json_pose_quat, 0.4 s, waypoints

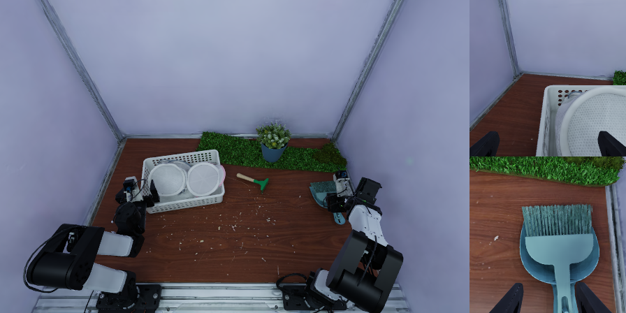R 314 -430 101, 64 0 -77, 4 -100 3, 53. L 347 323 146, 97 22 -6, 22 -97 -3, 93. Camera -129 -53 884, 64 1 -77, 1 -100 -1
{"right": {"position": [0.314, -0.430, 0.101], "rotation": [0.009, 0.939, 0.025, 0.342], "gripper": 0.053}, "left": {"position": [0.347, 0.323, 0.146], "rotation": [0.086, -0.724, -0.072, -0.680], "gripper": 0.093}}

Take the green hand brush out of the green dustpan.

{"right": {"position": [0.303, -0.446, 0.099], "rotation": [-0.019, 0.962, 0.046, 0.270], "gripper": 0.048}}
